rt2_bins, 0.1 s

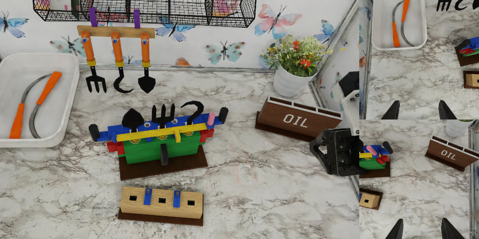R 237 -295 306, 57 6 -82, 11 -99 0, 48. L 235 306 304, 58 -2 -82, -7 -100 -3, 49. Camera 1 -4 698, 59 -7 -80, -3 -100 6

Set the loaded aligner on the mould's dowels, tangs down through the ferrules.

0 128 128 128 128 128 128 123 128 128 128 128 128 128 123
